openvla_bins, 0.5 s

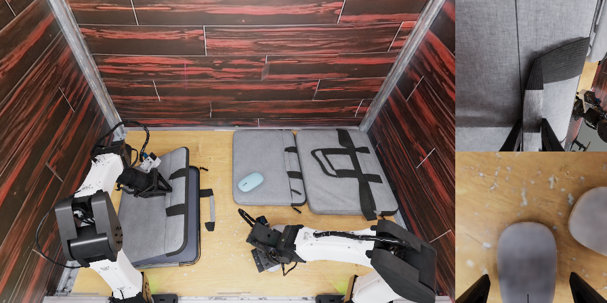R 140 341 854, -5 43 90, 93 -31 20, 85. L -205 130 866, 65 40 65, 75 -45 -48, 18. Camera 905, -1 -63 -78

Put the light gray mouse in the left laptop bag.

128 129 131 127 128 129 230 128 128 128 128 128 128 0
